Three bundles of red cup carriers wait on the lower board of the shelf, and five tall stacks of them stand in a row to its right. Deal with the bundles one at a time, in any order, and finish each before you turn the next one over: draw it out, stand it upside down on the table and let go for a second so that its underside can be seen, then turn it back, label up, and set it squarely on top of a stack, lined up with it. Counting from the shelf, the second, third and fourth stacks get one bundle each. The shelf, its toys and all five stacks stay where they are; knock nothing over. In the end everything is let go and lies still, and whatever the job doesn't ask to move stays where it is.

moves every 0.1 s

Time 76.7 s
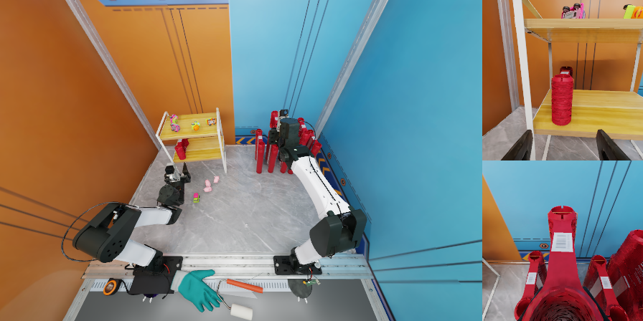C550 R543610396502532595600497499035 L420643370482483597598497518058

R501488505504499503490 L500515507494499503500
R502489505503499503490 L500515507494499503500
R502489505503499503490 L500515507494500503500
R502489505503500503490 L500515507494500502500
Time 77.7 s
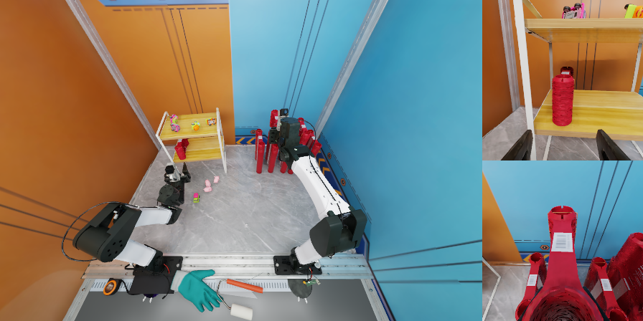C550 R542609396501531595600497500035 L420643371481483597598497519058

R502492504503500503490 L501515506494500502500
R502493504502500503490 L501514504495500502500
R502494503 L501510502496500502500
R500496502 L500506502497500501500
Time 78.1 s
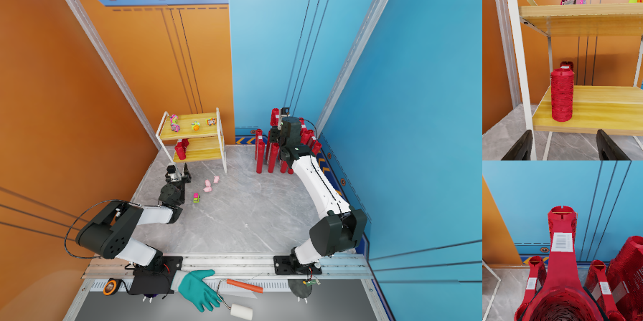C550 R543607397501529596600498500035 L420645372481486597598499519058

R500497501 L500505501
R500498501 L501505501
R500498501 L500504501
R500498501 L500503501
R500498501 L500504501
R500498501 L500503501
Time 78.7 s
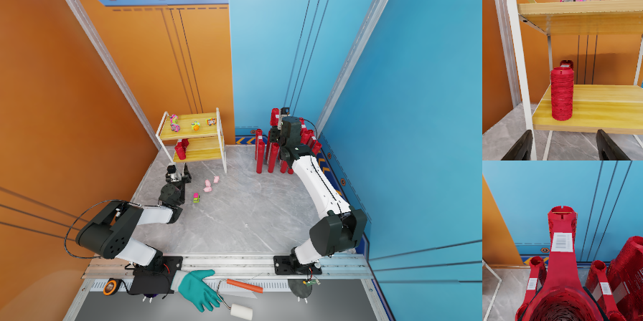C550 R543607397501529596600498500035 L420645372481486597598499519058

R500498501 L500503501
L500503501
L500503501
L500503501
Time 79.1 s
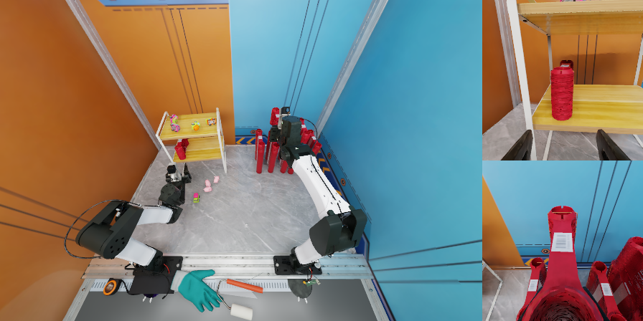C550 R543607397500529596600500500035 L420646372481486597598499519058

L500503501
L500503501
hold
hold
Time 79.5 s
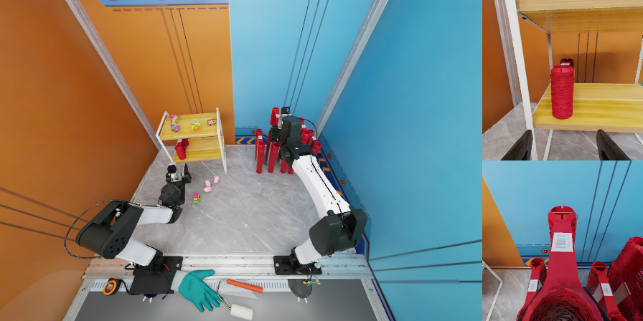C550 R543607397500529596600500500035 L420646372481487597598500519058

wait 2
R504501501
R508501502
R519501504501500499490
R527500505
R534500507
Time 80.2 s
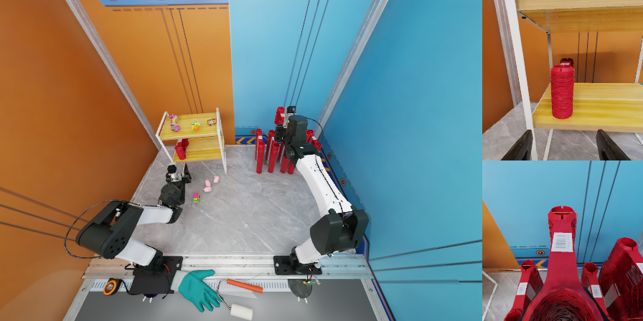C550 R551606398502528596600501497035 L420646372481488597598500519058

R536501507502499499490
R533505508502498499490
R529507508502497498490
R519516506501496498490
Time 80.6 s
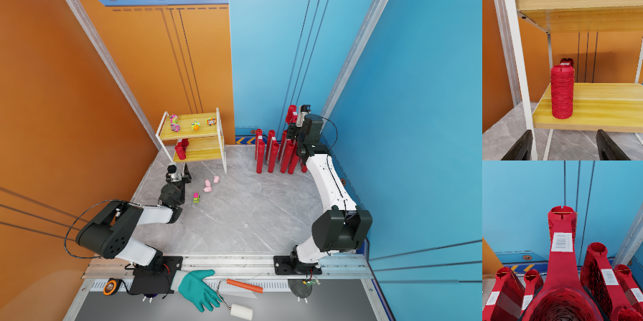C550 R564606400504525597600502495035 L420646372481488597598500519058

R511526505500496498490
R502535503499496498490
R497539501499497498490
R496534500500497498490
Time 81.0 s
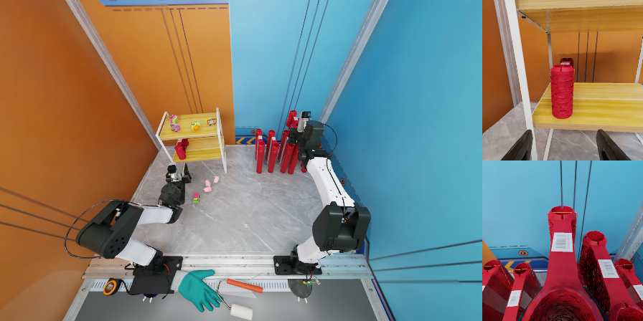C550 R567615401502527596600502497035 L420646372481488597598500519058

R497529500
R497521499502498498490
R498517499
R499517499
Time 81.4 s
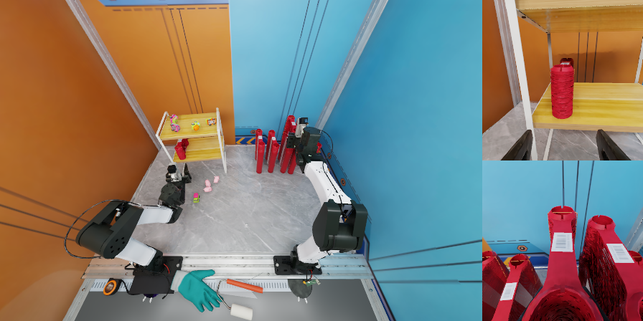C550 R566621402501526597600502498035 L420646372481488597598500519058

R499517498
R499519498
R499522498
R499520498
